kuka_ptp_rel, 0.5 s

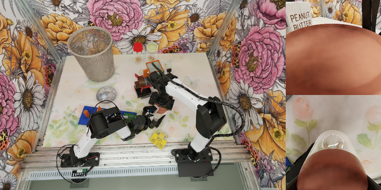R joints 34 97 77 -71 0 56, 251 -139 115, 0 0 -100, -39 -92 0, 83. L joints -65 128 45 73 -15 -3, 248 -133 50, 63 -76 -17, -77 -64 -1, 84. Camera -155 -19 937, 51 -2 -86, -4 -100 0

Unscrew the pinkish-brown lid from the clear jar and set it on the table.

R: PTP_REL {A1 -0.01, A2 0.00, A3 -0.06, A4 0.06, A5 0.00, A6 0.03}
R: GRIP(79.3)
L: PTP_REL {A1 0.24, A2 -0.12, A3 -0.04, A4 0.24, A5 0.37, A6 0.14}
L: GRIP(80.6)
